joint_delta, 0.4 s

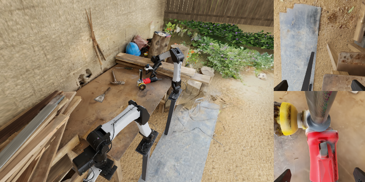R joints -25 98 63 -46 -40 -77, 339 -351 102, 38 53 -76, 82 -58 0, 93. L joints 79 107 108 -83 -2 -17, 68 678 208, -1 13 -99, 100 10 0, 92. Camera -208 813 929, 40 -66 -63, -86 -51 0

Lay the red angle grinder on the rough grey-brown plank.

R524540453605504540495 L500500500500500500501
